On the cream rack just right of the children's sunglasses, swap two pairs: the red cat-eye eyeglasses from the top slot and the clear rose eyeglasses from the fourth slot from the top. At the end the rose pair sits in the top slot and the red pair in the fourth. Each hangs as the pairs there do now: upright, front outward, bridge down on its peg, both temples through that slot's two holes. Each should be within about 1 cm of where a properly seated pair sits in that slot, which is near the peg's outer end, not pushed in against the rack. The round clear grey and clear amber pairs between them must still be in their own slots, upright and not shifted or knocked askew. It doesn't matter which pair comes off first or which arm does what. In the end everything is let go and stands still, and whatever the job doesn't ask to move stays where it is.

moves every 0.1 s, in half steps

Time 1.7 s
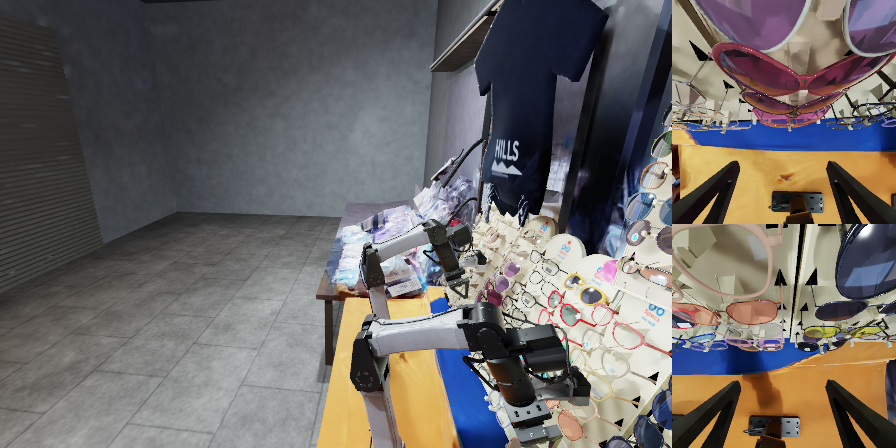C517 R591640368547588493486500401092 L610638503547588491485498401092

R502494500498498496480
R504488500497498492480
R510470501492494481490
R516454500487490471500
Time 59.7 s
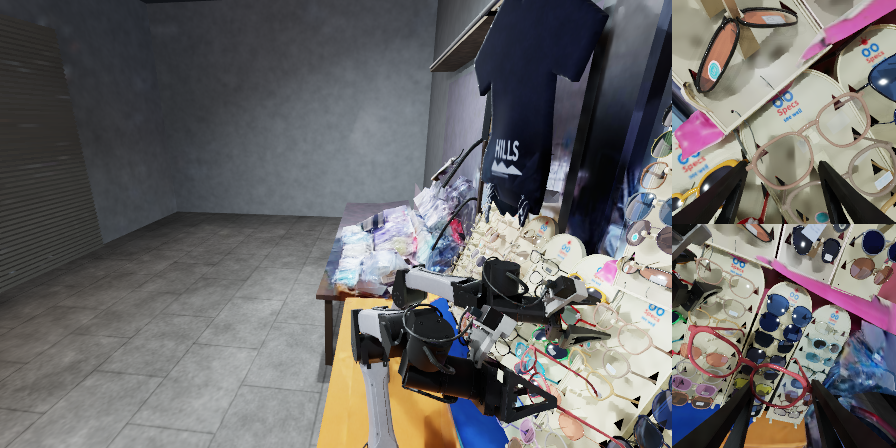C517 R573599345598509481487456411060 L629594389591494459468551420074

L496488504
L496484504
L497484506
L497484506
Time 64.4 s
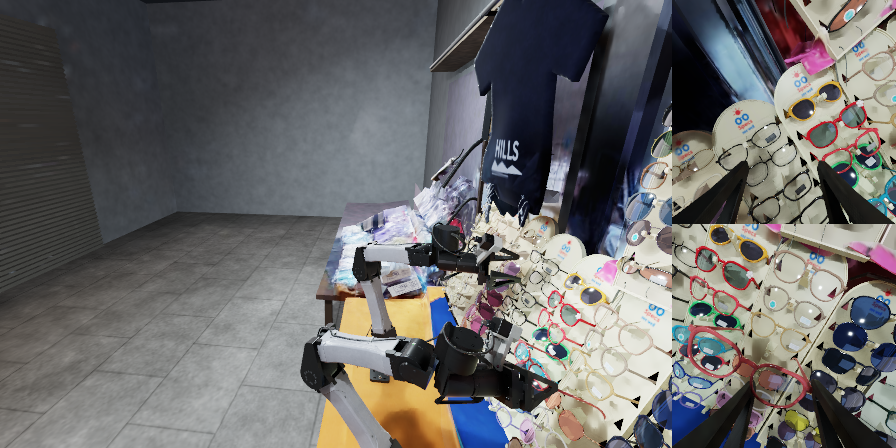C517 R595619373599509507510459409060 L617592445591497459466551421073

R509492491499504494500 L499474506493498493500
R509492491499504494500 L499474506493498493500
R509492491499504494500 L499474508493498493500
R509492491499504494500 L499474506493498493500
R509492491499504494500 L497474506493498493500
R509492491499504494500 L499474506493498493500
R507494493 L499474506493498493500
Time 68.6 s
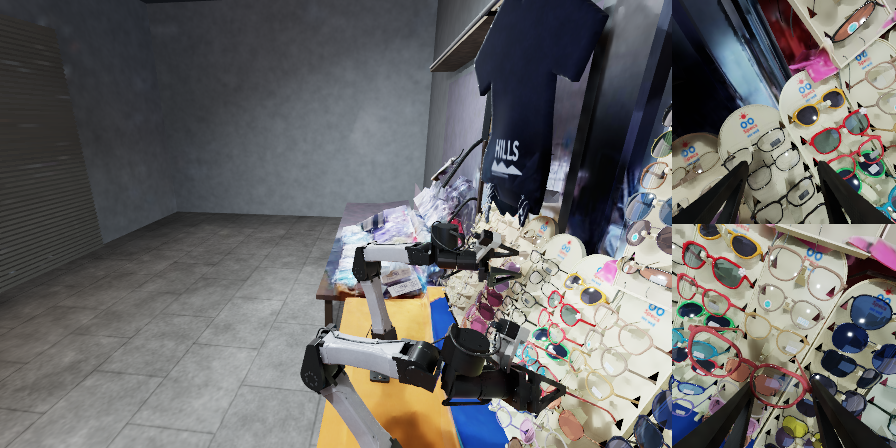C517 R598620372599509505508460409060 L617589445591493459468549419073

hold
hold
hold
hold
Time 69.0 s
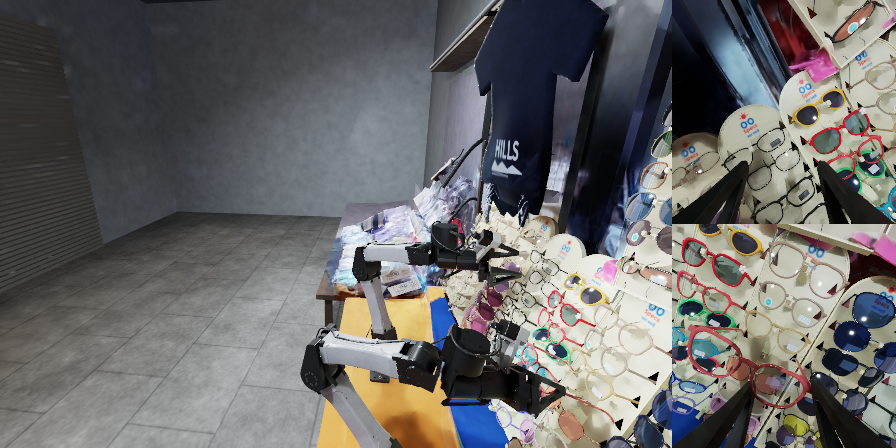C517 R598620372599510505509460409060 L617589445591493459468549419073

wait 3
R500498500
R502498500
R504498498
R506500497
R509500495
R511502495
R513502492
R513502492
R517506492
R519510492498502500500
R521514492
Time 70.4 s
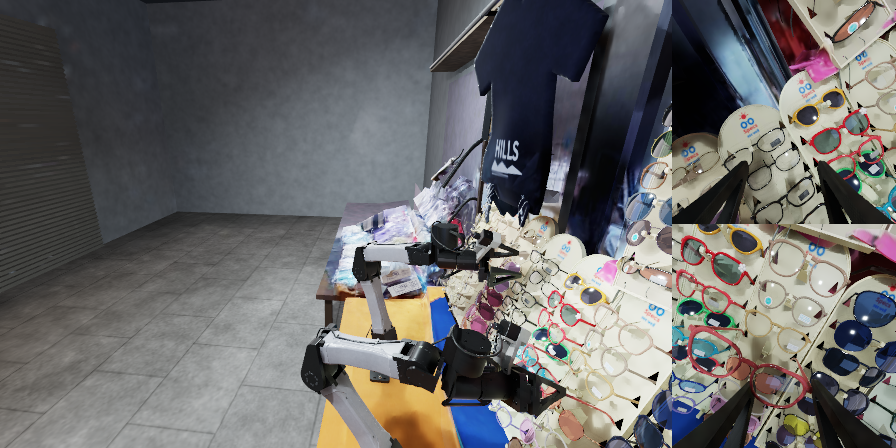C517 R598621372599510505509460409060 L617589445591493459468549419073

R525518493496504500500
R500500500500500500500
R500500500
hold
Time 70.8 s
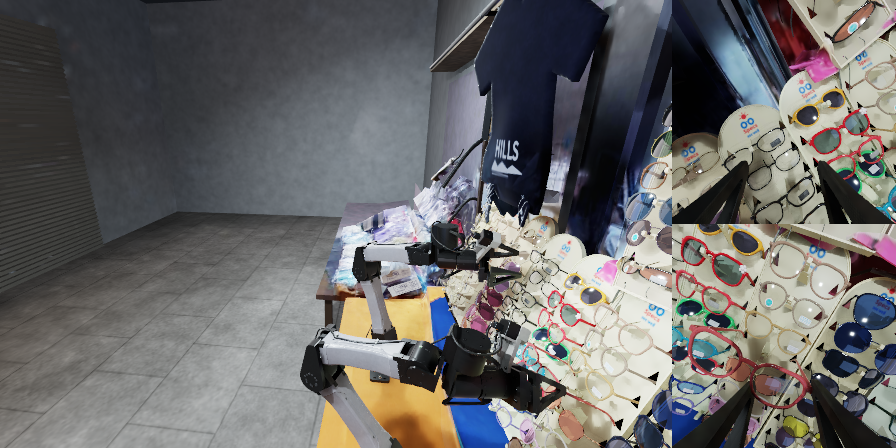C517 R599620373599510505509459409060 L617589445591493459468549419073

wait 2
R500500500
R500498500500500500500
R500494500
R500492500500500498500
R498490500
R498490500
R498488498498502496500
R498488498
R500488500
R500488500
R500488500
R498488498
R498488498
R498488498
R500490498500500498504
R500490498
R498488498
R498488500
R500488498
R500488500
R498488500
R500488498
R498488498
R500488498
R500488500
R500488500
R500488498
R500488498
R498488500
R500488500
R500488498
R498488500
R500488500
R500488498
R500488498
R500490500
R500490500
R500490498
R500490498
R500490500
R500490500
R500490498
R500490498
R500490500
R500490500
R500490500
R500490498
R500490500
R500490500
R500490500
R500490498
R500490500
R500490500
R500490500
R500490500
R500490500
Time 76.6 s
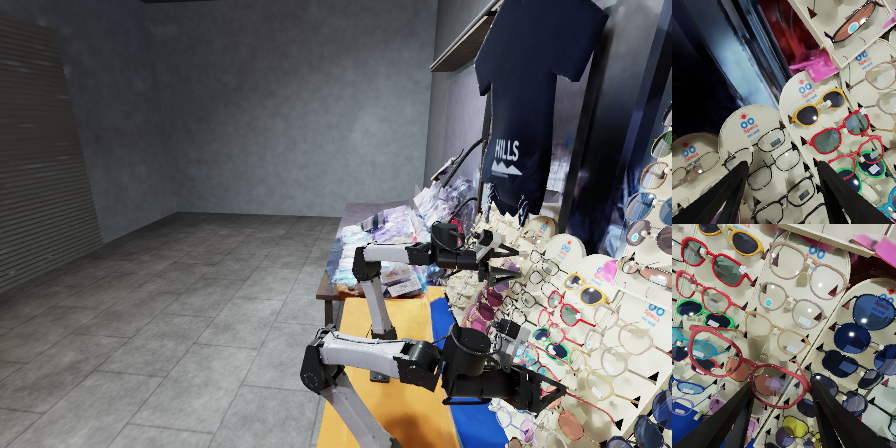C517 R599620372599509505508459409060 L617589445591493459468549419073

R500492500
R500492500
R500494500
R500494500
R500496500
R500496498
R500496500
R500496500
R500496500
R500496500
R500496500
R500496500
R500496498
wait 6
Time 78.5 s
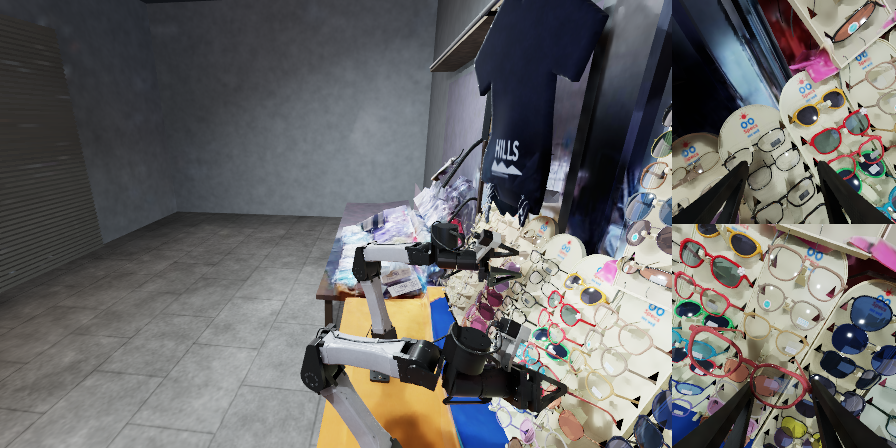C517 R599619372599509505508459409060 L617589445591493459468549419073

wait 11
R500496500
R504496500
R506498497
R508500497
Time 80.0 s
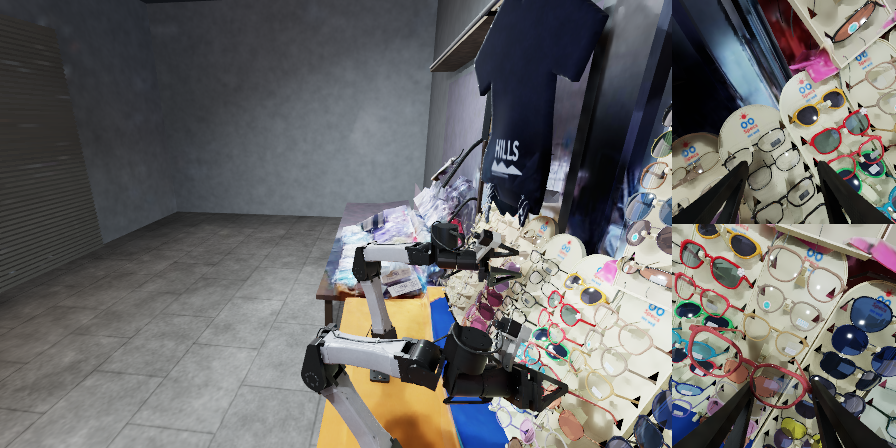C517 R599619372599509505508459409060 L617589445591493459468549419073

R508502497
R508500497
R508500497500502500500
R508500497
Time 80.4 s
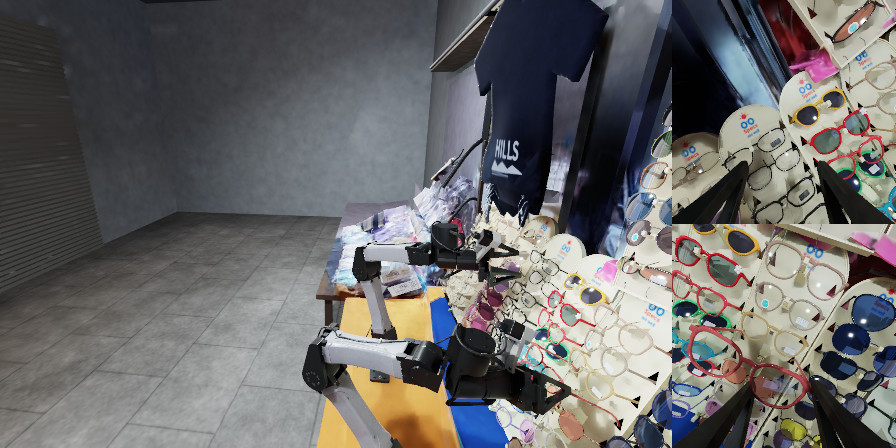C517 R600619371599510505509459409060 L617589445591493459468549419073

R506500497
R504500496
R502498496
R502498496
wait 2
R502500500
R504502500
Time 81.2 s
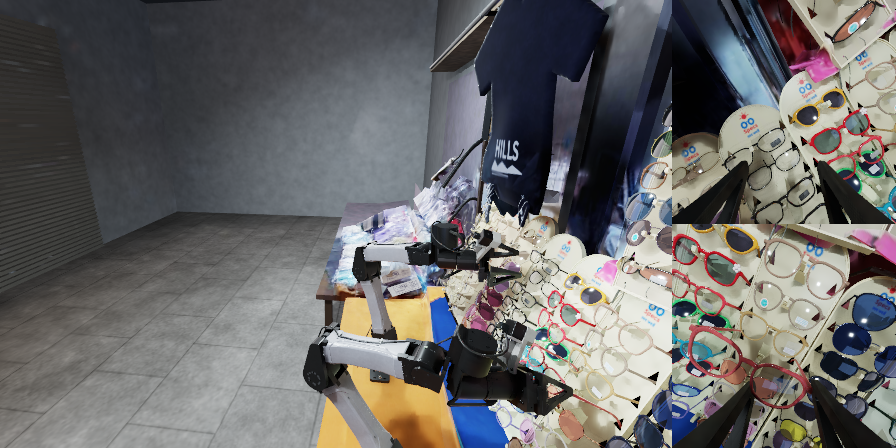C517 R601620371599510505509459409060 L617589445591493459468549419073

R504506500500500500500
R506512503
R508518503
R510524503
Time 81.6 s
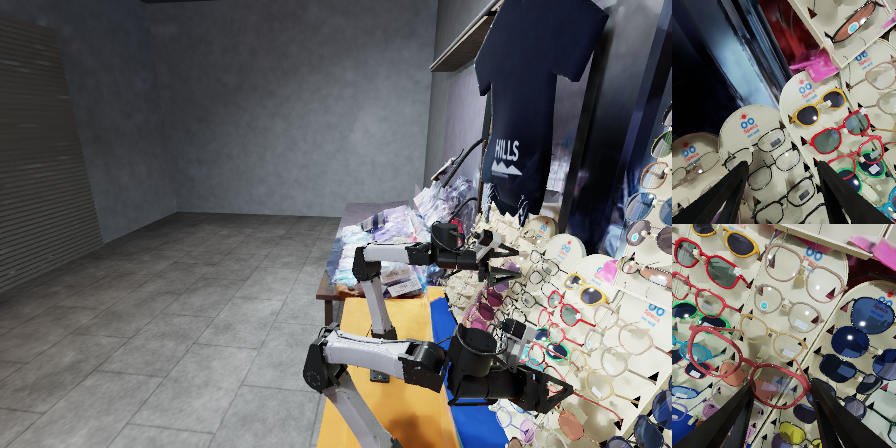C517 R601619371599509505508458409060 L617589445591493459468549419073

R514532502
R516540500500500504500
R516540496
R515538494
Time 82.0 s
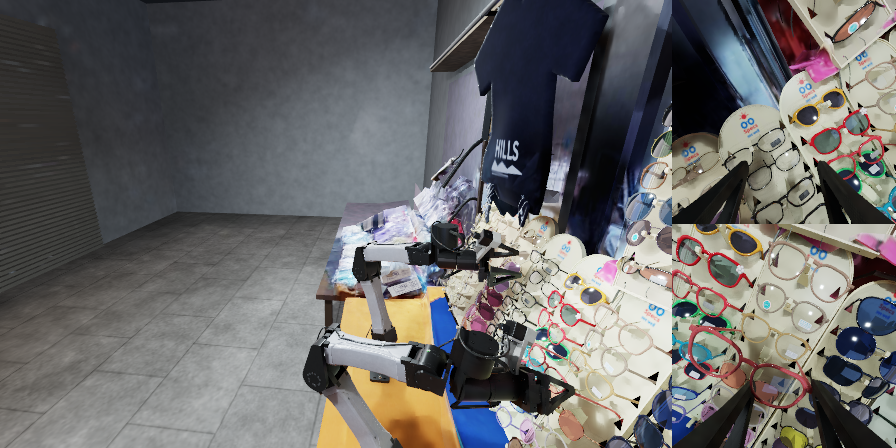C517 R602620372599508507509458410060 L617589445591493459468549419073

R516536496500502502500
R516538498
R518538498
R520536496
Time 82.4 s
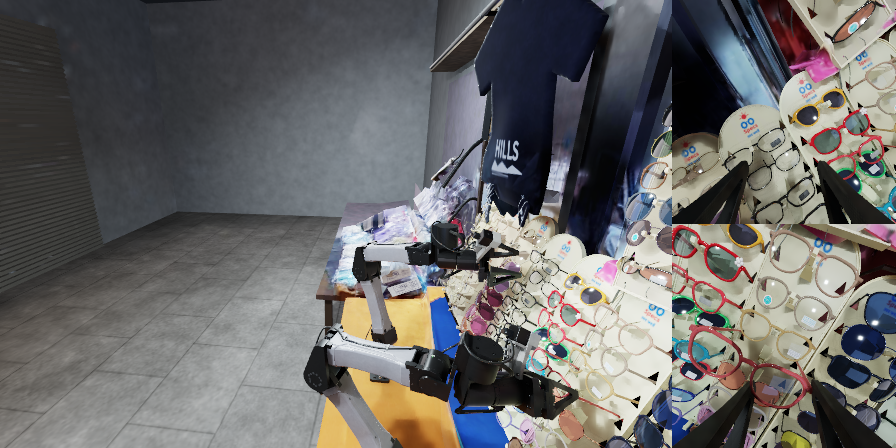C517 R604622372599508508510458410060 L617589445591493459468549419073

R517534494
R517536494500504502500
R518534496
R520534496
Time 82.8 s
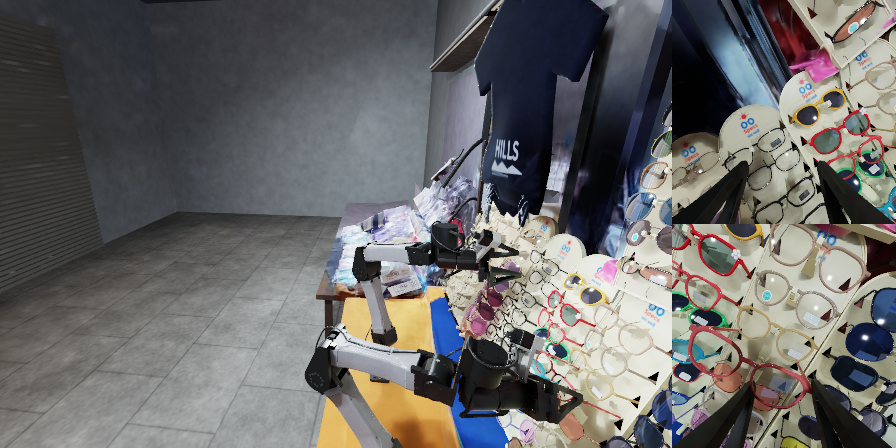C517 R607624372599507508510457410060 L617589445591493459468549419073

R520532496
R520532496
R520534496502504504500
R520536496502504504500
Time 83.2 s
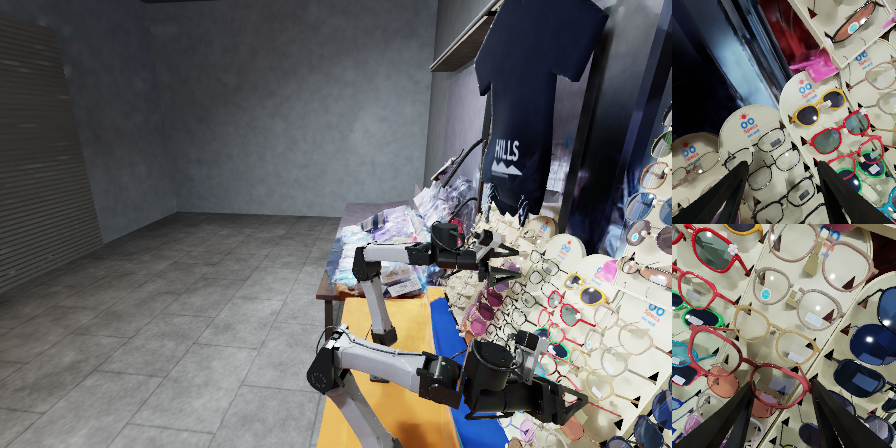C517 R609625371599506508510457410060 L617589445591493459468549419073

R519536494502504504500
R520534496503504506500
R520532496503504506500
R520532496503504506500
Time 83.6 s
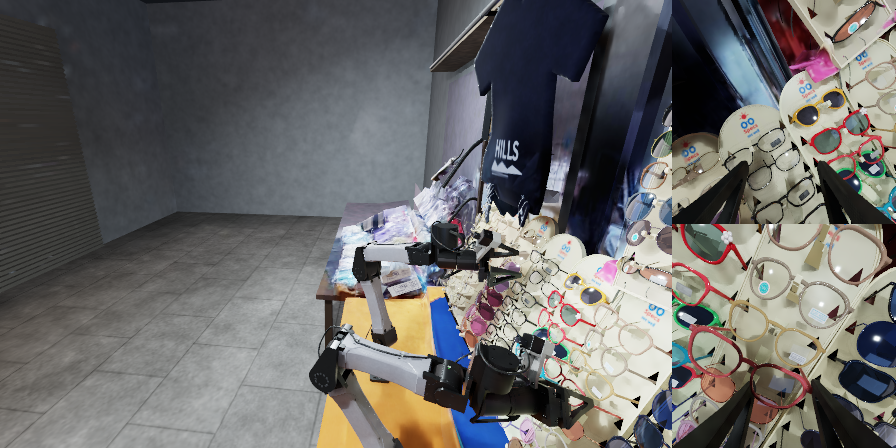C517 R612627371599507508510457410060 L617589445591493459468549419073

R518530496502504504500
R514528496
R514528498
R510528499502504504500
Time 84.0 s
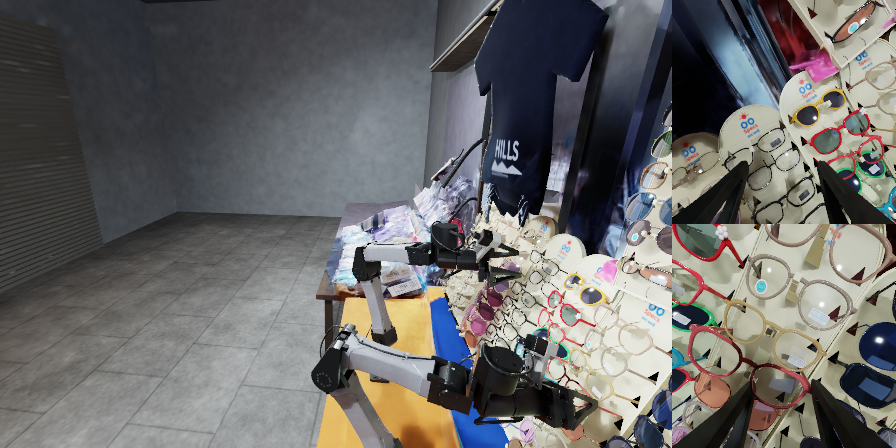C517 R614627371600506508510456411060 L617589445591493459468549419073

R508530499503504506500
R506530497503504506500
R504530498503504506500
R504528498503504506500
R504528498503504506500
R504530498503504506500
R504530498503504506500
R504530498503504506500
R504530498503504506500
R504530498503504506500
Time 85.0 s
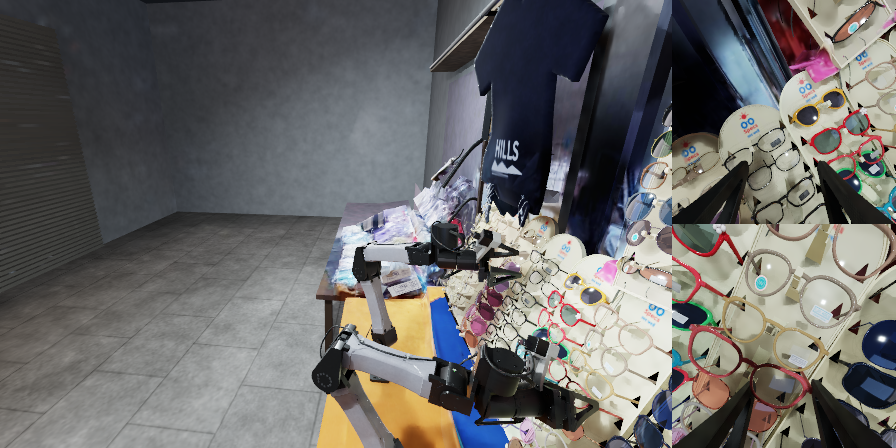C517 R614628371600506507509456410060 L617589445591493459468549419073

R504524498503504506500
R502512500
R500504500
R500504500
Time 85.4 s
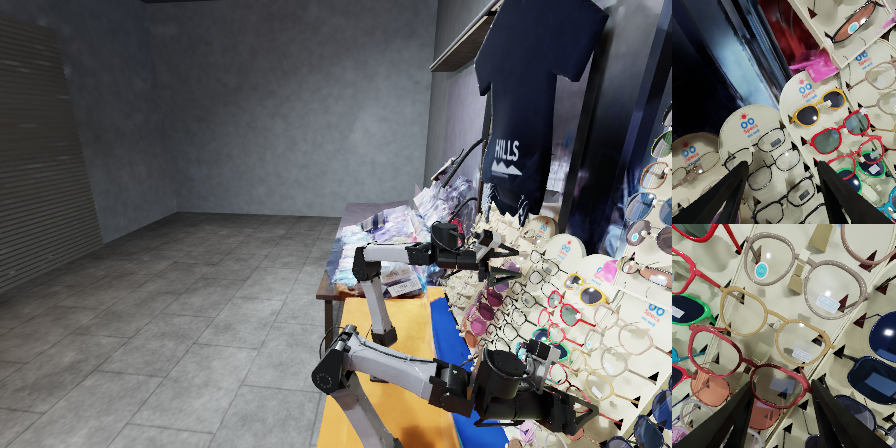C517 R614630371600508505508457410060 L617589445591493459468549419073

R500504500
R500504500
R500504502
R500504502
R500504502
R500504502
R500504502
R500504500
R500504500
R500504500
R502504500
R504504500
R510506501
R514508500500500498500
R516508498
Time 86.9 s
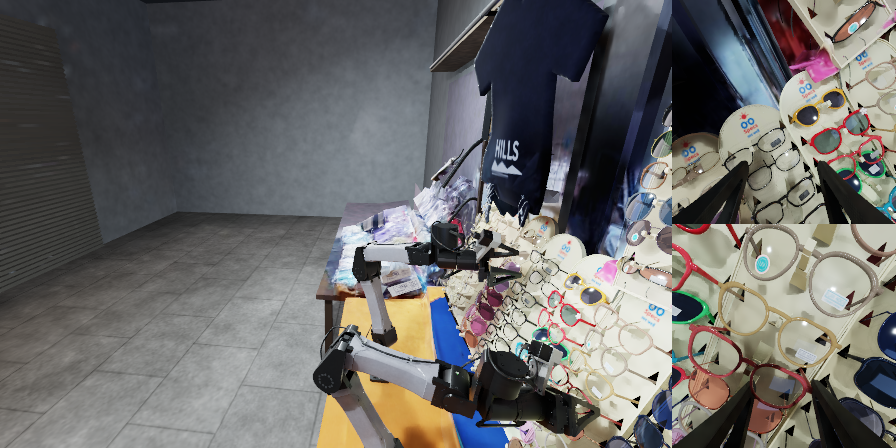C517 R616631371599509506509457410060 L617589445591493459468549419073

R514506496
R510506497
R506504499
R502502500
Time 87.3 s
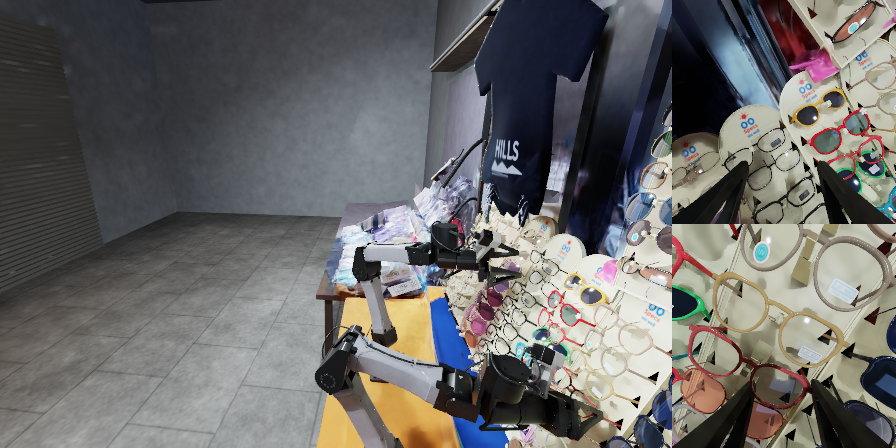C517 R617633371599508505509457410060 L617589445591493459468549419073

R502502500
hold
hold
hold
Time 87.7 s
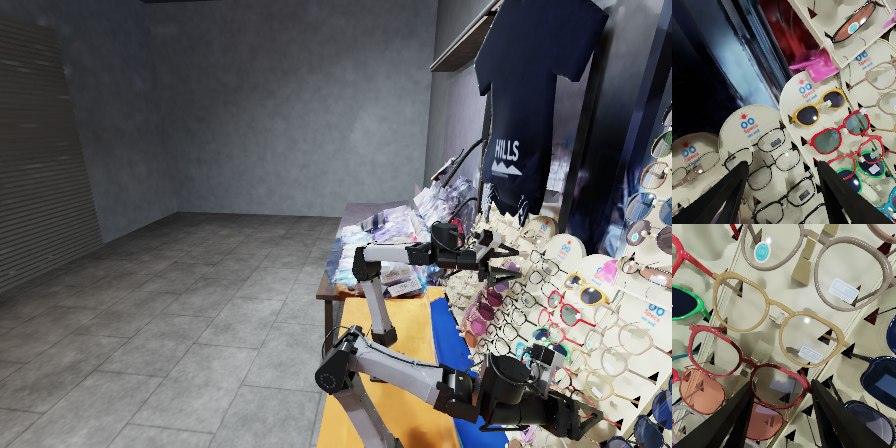C517 R617633371600508505508457410060 L617589445591493459468549419073

hold
R500502500500500498514
R500502500500500498510
R500500500500500500505
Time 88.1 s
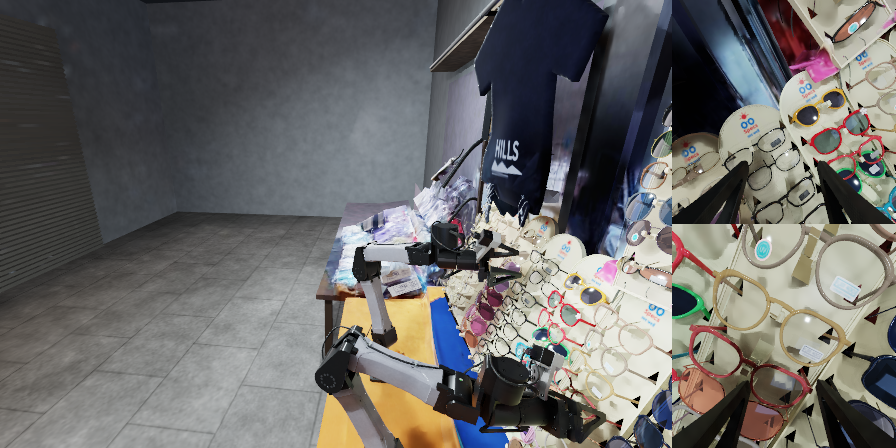C517 R617633371600507505508456410071 L617589445591493459468549419073

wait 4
R496496500
R492496501
R484492502
R476490503
R456484503
